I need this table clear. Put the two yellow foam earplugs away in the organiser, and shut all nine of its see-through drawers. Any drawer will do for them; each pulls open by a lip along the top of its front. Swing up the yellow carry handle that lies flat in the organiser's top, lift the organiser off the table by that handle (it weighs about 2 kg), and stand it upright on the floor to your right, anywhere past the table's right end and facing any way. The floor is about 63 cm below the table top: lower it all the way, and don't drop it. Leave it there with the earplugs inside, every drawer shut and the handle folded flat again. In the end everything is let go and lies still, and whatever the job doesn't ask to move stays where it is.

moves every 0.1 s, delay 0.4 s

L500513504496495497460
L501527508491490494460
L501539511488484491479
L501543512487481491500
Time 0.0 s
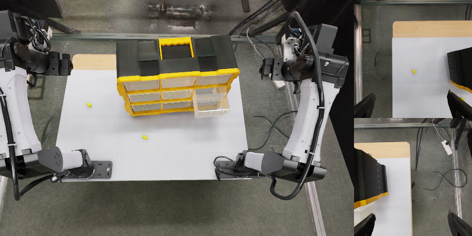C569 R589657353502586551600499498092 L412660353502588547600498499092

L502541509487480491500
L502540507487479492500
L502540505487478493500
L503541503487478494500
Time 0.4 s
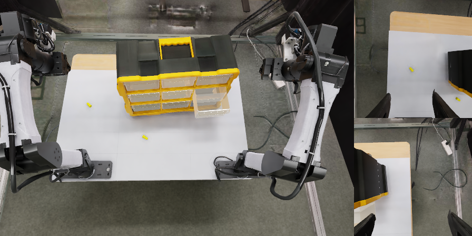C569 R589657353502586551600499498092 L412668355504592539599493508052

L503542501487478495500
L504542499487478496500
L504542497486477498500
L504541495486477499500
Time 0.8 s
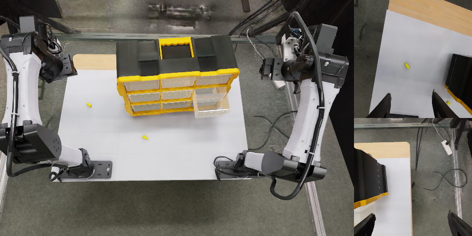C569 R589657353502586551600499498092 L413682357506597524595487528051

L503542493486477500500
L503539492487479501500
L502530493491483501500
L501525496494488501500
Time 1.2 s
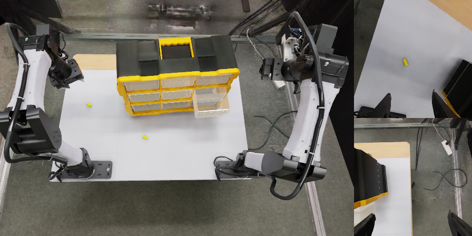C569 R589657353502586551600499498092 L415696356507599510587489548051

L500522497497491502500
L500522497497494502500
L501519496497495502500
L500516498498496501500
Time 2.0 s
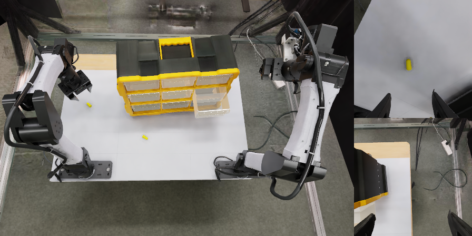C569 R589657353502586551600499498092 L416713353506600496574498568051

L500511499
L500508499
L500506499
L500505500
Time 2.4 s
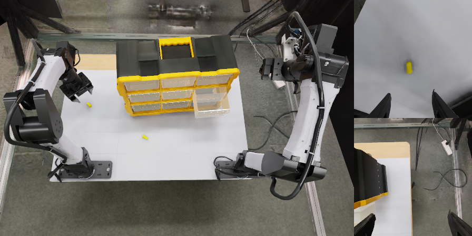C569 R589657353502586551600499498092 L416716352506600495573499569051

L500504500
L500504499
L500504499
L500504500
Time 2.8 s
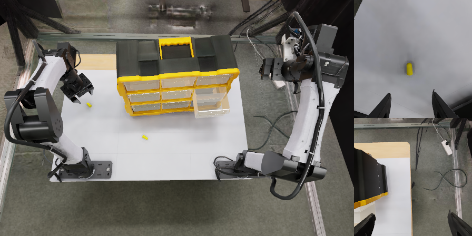C569 R589657353502586551600499498092 L416718352506600495572499569051

L500504500
L500504500
L500504500
L500504500
L500504500
L500503499
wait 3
L498512501500499501483
L496521501500500501483
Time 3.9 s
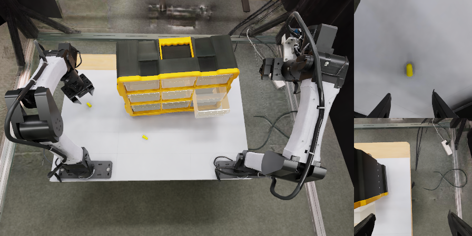C569 R589657353502586551600499498092 L417718352506600494572500570051

L495525498499500500492
L496516497
L498512498
L498510499
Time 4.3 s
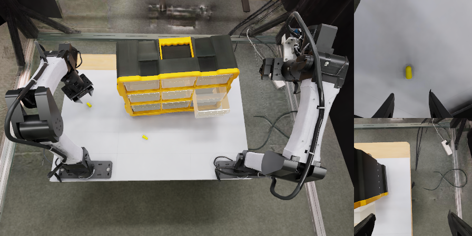C569 R589657353502586551600499498092 L416720353505600495572499570039

L498512498
L498511498
L498509499
L498509499
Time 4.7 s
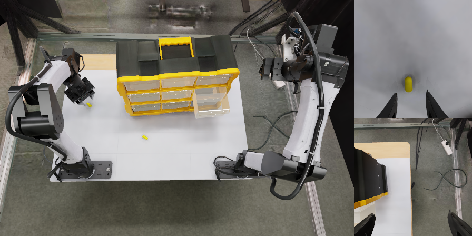C569 R589657353502586551600499498092 L416727353505600495571500570035

L498508499
L498508498
L498505499
L498503499
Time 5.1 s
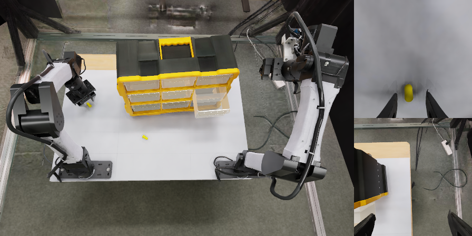C569 R589657353502586551600499498092 L416730352505600495571500570035

L498503499
L498503499
L498503499
L498503499
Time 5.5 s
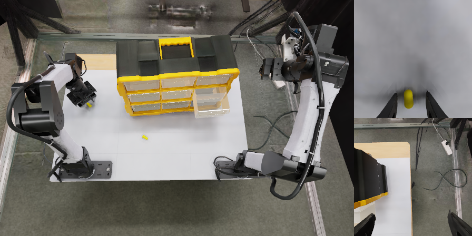C569 R589657353502586551600499498092 L416732352505600495572500570035

L498503499
L498502499
L498502499
L498503499
L498503499
L498502499
L498502499
L498502499
L498503499
R492504488501494498460 L498502499499499500473
R484507476502487497460 L498503499499499500473
R482503473504485496460 L497502496498500501488
R480498474507482495464 L496487498
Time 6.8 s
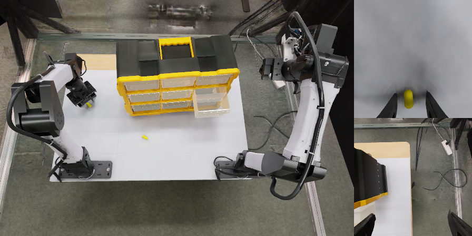C569 R589657353502586551600499498092 L416732352505600495572500569035

R479502476507481495476 L496473500499501501500
R478507476506480495493 L496458507502502501500
R483503484505484497500 L495461517507502501500
R484502485505484497500 L497456523511505502500
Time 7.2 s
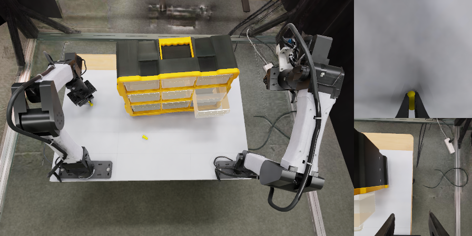C569 R586661346500587550600497506032 L417732353506600496572499570006

R483505484505483497500 L500451524512508502500
R480507480505481496500 L502444527514510502500
R483502485506485497500 L501453523514509502500
R483502486506484497500 L504453521514511502500
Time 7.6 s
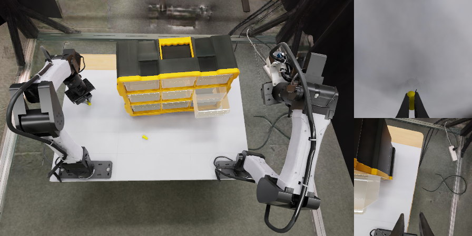C569 R581663339495585552598493520017 L417726352506599491573502569006

R483505485505483497500 L506450518513512503500
R481507482505481496500 L508442522515514503500
R485503487505485497500 L506450518514511502500
R485504486505485497500 L506450515514511502500
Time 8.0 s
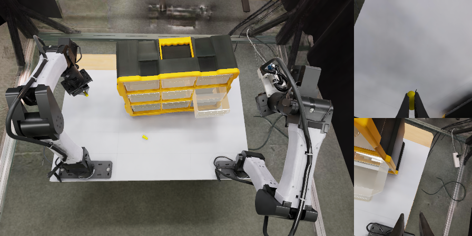C569 R577666332490584554594489533017 L416716357504600498577498563006

R484506484505483497500 L507448512514513503500
R483509481505481497500 L510441514516515503500
R483509480506480497500 L511436512517516504500
R482510480506479496500 L511435509517516504500
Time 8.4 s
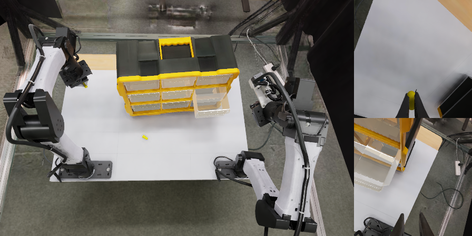C569 R573669328486582555588485545017 L418706362503600506583494555006

R482510480505479496500 L510437507517515504500
R483511481505480497500 L511437504517516504500
R485512482505480497500 L512437501517516504500
R486512483506481497500 L513440499516516504500
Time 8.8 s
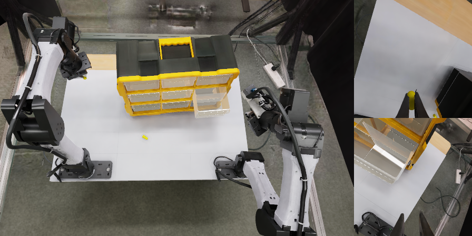C569 R569673322479581555579480558017 L421693366502599516590491542006

R486512485506479497500 L515440496516516504500
R486513487507479497500 L518441494516517504500
R486511490507480497500 L517445493516516504500
R485512491508479497500 L520446490516516504500
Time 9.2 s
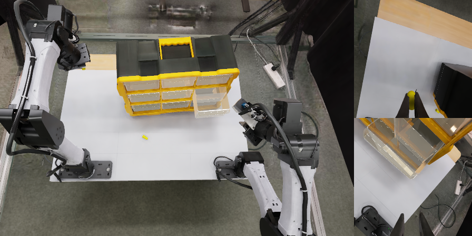C569 R564677316472580553566475571017 L424679368502596527596490527006

R486513493508479497500 L523447487516517504500
R489512495507482497500 L521452488514516503500
R488512496507481497500 L524453486514516503500
R486513496508479497500 L527455485514517502500
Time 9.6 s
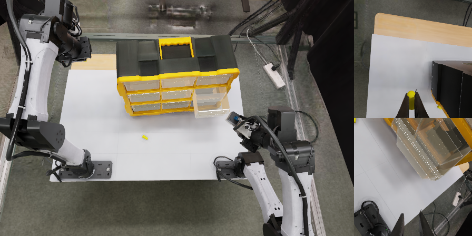C569 R561683312465579550550470581017 L430667368504593537599492511006

R487512495508481498500 L526459485513516502500
R488512495508481498500 L527461483513516501500
R487512495508480498500 L531462482513517501500
R487512495508480499500 L530465482512516501500
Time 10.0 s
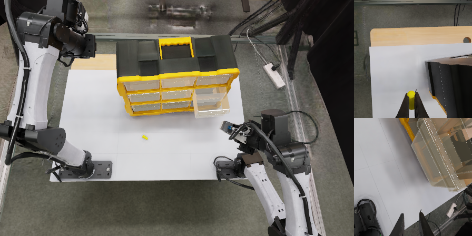C569 R558688311460579548536466587017 L437658367507590544600494496006

R490505496507485500500 L531467481511516500500
R493499498505491501500 L532470480510516500500
R495496499505494501500 L536472480510516499500
R496496499504496501500 L537476479509516499500
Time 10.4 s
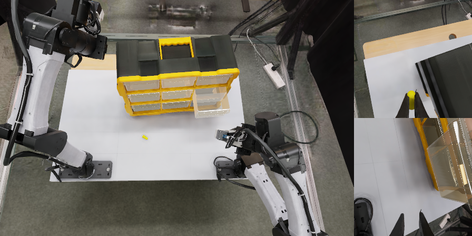C569 R555695309454578543517460590017 L449650364515585550597498475006

R496496499503496501500 L537479480508515499500
R497496500503498501500 L538479481508515498500
R498497501503498501500 L526481487507510498500
R499497501503499501500 L526484487506511498500
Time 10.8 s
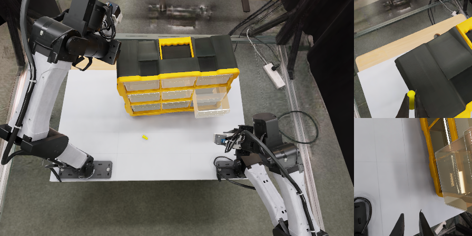C569 R554696309452577541510458590017 L460646360522582552592500460006

R499497501503499501500 L529484484507512498500
R498497501502499501500 L536483480507515498500
R498497501502499501500 L525484484506511498500
R499497501502499501500 L525486484506511498500
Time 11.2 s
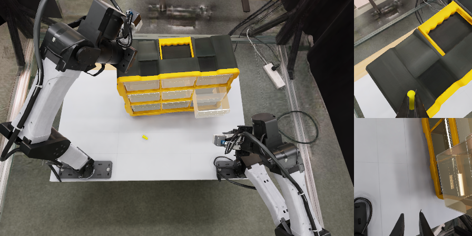C569 R553696308451577541507457590017 L474643354531580551584502445006

R499497501 L529486482506512498500
R498497501503498501500 L535487477506515499500
R498497500502498501500 L525488484505511499500
R498497500502498501500 L525490484505511499500
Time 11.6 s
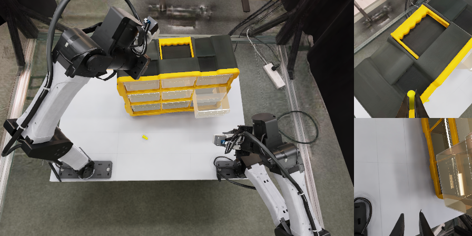C569 R553696308451577541508457590017 L484643349538578549576504435006

R498497500502498502500 L528490482506512500500
R498497500502498502500 L535491477506515500500
R497497499502498501500 L524491484505511500500
R496497498502497501500 L523495487505511501500
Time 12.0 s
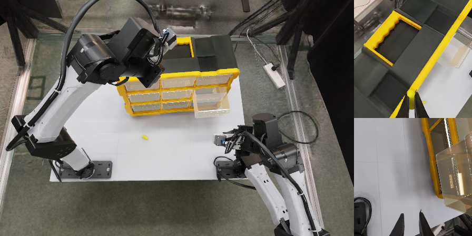C569 R553696309451577541508457590017 L495643344543578545566507425006

R498498499 L526498487505513502500
R500497501 L533502483505515503500
R499497501 L535509485505516505500
R499497501 L533511487505515505500
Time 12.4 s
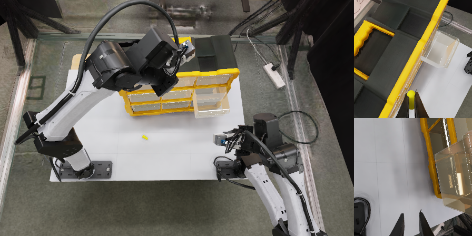C569 R553696309451576542508456590017 L505645338546579541556510418006

R499497501 L532512490505515506500
R499497500 L530513490505515505500
R499497500 L529515490505515506500
R499497501 L526515490504514505500
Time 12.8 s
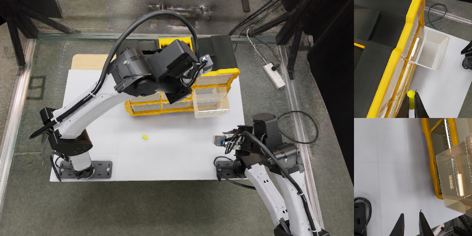C569 R553696308451577541507457590017 L516652334546582535542515410006

R499497501 L520509492504511503500
R499497500 L515506497503508501500
R498497500 L511503500502506500500
R498497500 L509506501501504500500
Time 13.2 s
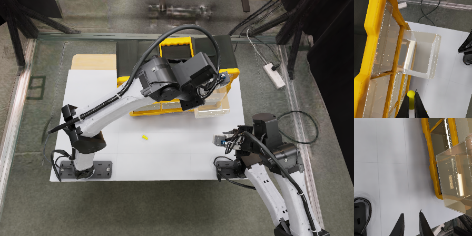C569 R553696308451577541507457590017 L526661331543585531527520406006

R499497500 L509508501501504501500
R499497501 L506507501500503501500
R499497501 L505506500
R498497500 L505506500
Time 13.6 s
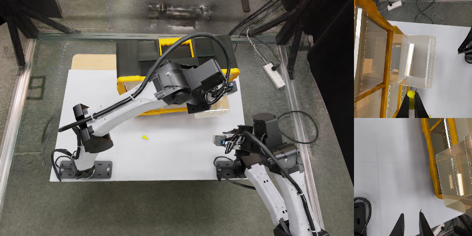C569 R553696309451577541507457590017 L531666331542586529519523405006

R498497500 L504506499500503500500
R499497501 L503506499
R499497501 L503504499499503501500
R499497501 L502500498
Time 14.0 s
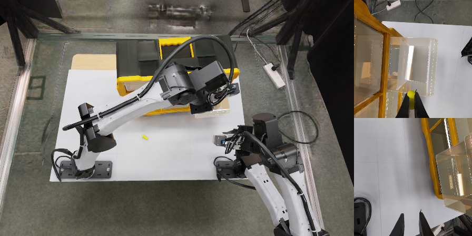C569 R553696309451577541507457590017 L534669332541586529517524404005

R499497500 L502497498
R499497500 L501493498
R499497501 L500490498
R499497501 L500489498
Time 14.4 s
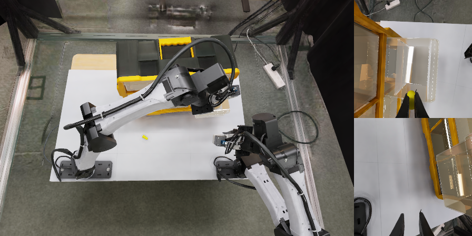C569 R553696308451577541507457590017 L535673333540587529516524404005

R498497500 L500489498
R498497500 L500489498
R498497500 L500489498
R499497500 L500489498
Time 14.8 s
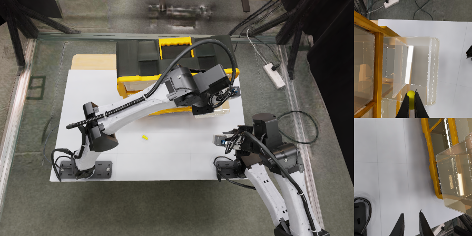C569 R553696309451577541508457590017 L535675333539588528515524404005

R499497500 L500489498
R498497500 L500489498
R498497500 L501490498
R499497500 L501493498
R499497501 L500496499
R499497501 L500498499
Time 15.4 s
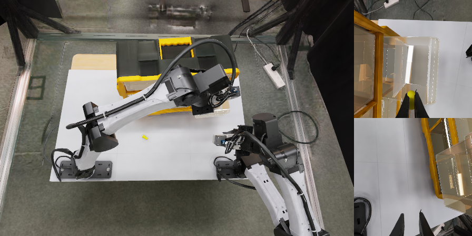C569 R553696309451577541508457590017 L535674333539588528515524404005

R498497500 L500498499
R498497500
R498497500 L500498499
R499497501 L500498499
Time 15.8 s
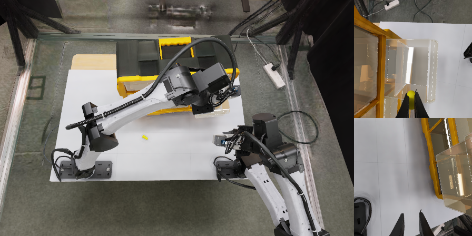C569 R553696309451577541507457590017 L535672333540587528515524404005

R499497501 L500498499
R499497501
R498497500
R498497500
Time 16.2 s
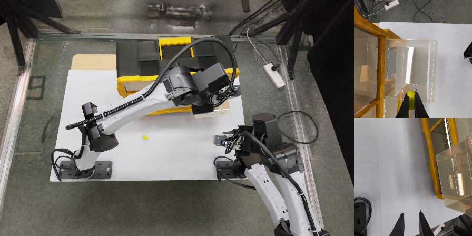C569 R553696309451577541507457590017 L535672332540587528515524404005

R499497501
R499497501
R499497501
R499497501 L504505502500500501500
R499497501 L509511504499500502500
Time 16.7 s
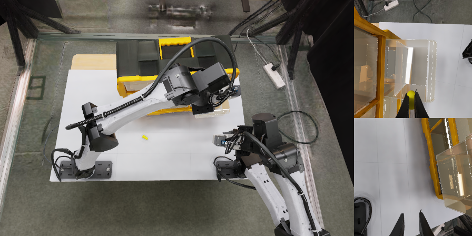C569 R553696308451577541507457590017 L535672332541587528514524404005

R498497500502498501500 L513525506496499504500
R497497499502498502500 L515538508494498507500
R497497499502498502500 L510531506495498505500
R497497499502498502500 L509528507495498504500
R497497499502498502500 L507522507496498502500
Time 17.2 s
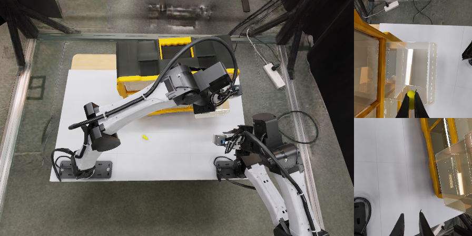C569 R553696309451577542508457590017 L537673333541587527514523404005

R497497500502498501500 L508523508496497502500
R498497499502498501500 L505520506496497502500
R498497500 L505517505497498501500
R499497500 L505513504498498500500
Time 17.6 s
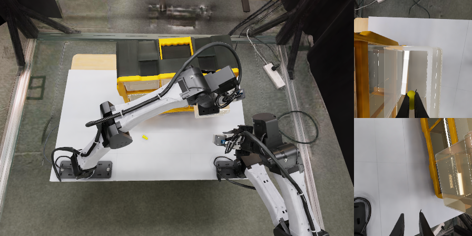C569 R553696309451577541508457590017 L541682334535591523513520403005

R499497500 L505513505
R498497500 L504516505498498501500
R498497500 L502519505498498503500
R499497500 L502522505497498503500
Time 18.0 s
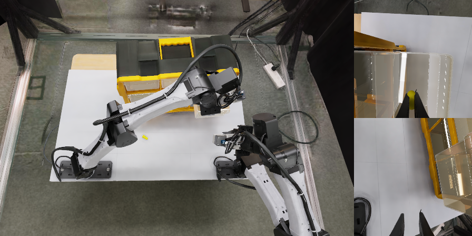C569 R553696309451577541508456590017 L542688335532592520513517402005

R499497500 L503519504498498502500
R499497500 L503514504498498501500
R498497500 L501512503498498501500
R498497500 L501512503498498502500
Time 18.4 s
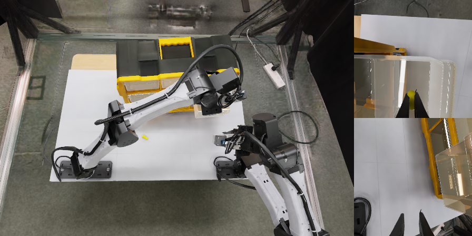C569 R553696309451577541507456590017 L544690336533592520513517402005

R499497500 L500510503499498501500
R499497500 L500509503
R499497500 L499508502
R499497500 L498507502499498502500
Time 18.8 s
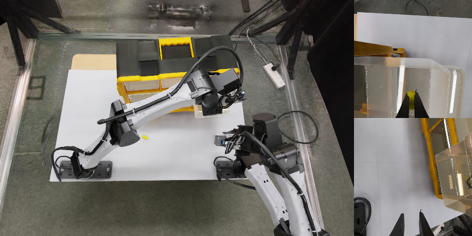C569 R553696309451577541507456590017 L544692336532593519513516402005

R499497500 L498507502499498502500
R498497500 L498507502
R498497500 L499507502
R499497500 L499507502
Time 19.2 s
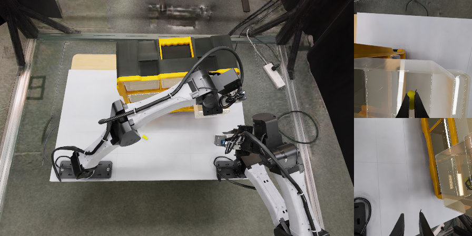C569 R553696309451577541507456590017 L545693337533593519513516402005

R499497501 L499507502
R499497501 L499507502
R499497501 L499507502
R499497501 L499507502
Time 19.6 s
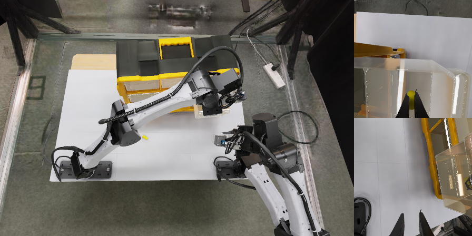C569 R553696309451577541507456590017 L545693337532593519513516402005

R499497500 L499507502
R499498500 L499507502499498501511
R499497500 L499507502499498501511
R499497500 L499507502499498501506
R499497500 L499507501
R499497500 L499507501
R499497500 L499507501
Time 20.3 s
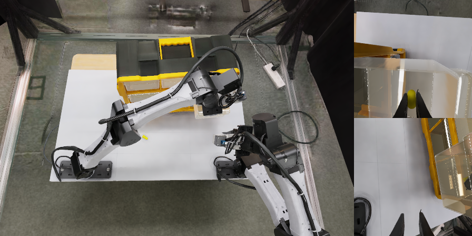C569 R553696309451577541507456590017 L545693337532593519513516402012

R499497500 L499506501
R499497500 L499506501
R499497500 L494493498500499500500
R499497500 L490480495501499499500
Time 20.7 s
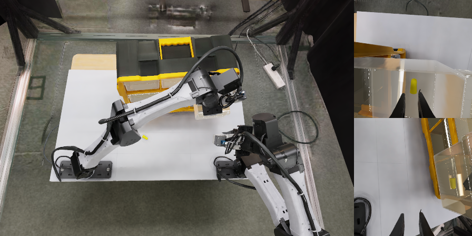C569 R553696309451577541507456590017 L545693337532593519514515402015

R499498500 L485468493503499498500
R499498500 L483455491505500495500
L482441490508501491500
L480436489510501490500
L473435485510504492500
L467438482510506495500
L459458480507510501500
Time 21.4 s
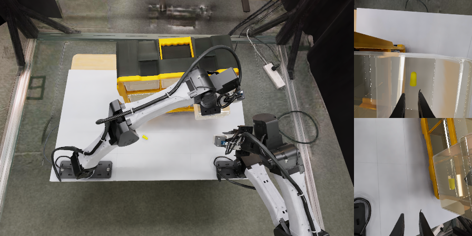C569 R553696308450576542507456589017 L542689336532593519514515402015

L455476481505512505500
L453491481503514509500
L467496486503511507500
L468500487502511506500
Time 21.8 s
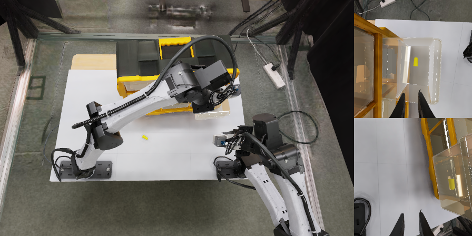C569 R553696308450576542507456589017 L535673333539589524514520403015

L463504486501512506500
L457505485501514507500
L469498490502511503500
L471502491502512503500
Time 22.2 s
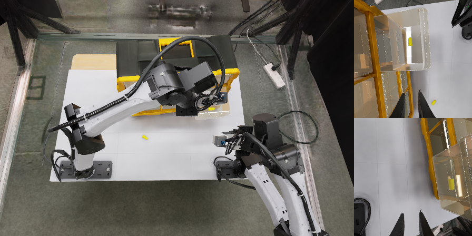C569 R553695308450576542507455589017 L523670327535591523501524403015

L469512491501513505500
L463518491501514507500
L473510493502511504500
L475512493501511504500
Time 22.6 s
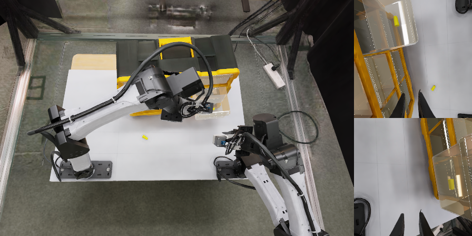C569 R553695308450576542507455589017 L512674324528594519489522403015

L475518494501512505500
L470526493500513508500
L478518495500511505500
L479519495500510506500
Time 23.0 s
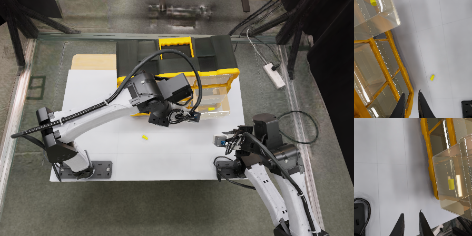C569 R553695308450576542507455589017 L502681321521597515476520405015

L479523495499510507500
L475530494498511509500
L482520496499509506500
L481520496499509506500
